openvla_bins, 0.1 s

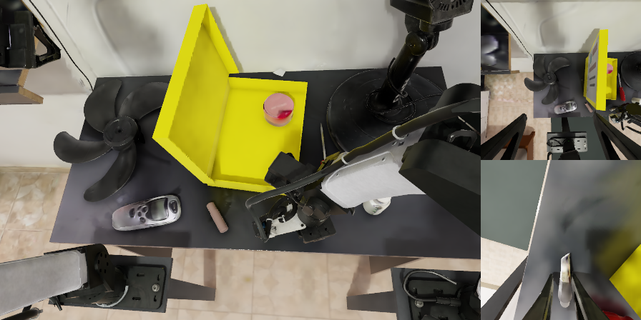R 135 142 691, -2 45 89, -28 -86 43, 24. L -295 -144 426, 15 -11 98, 99 2 -14, 92. Camera 715, -12 -41 -91

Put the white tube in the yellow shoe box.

128 128 128 128 128 128 49 128 128 128 128 128 128 255
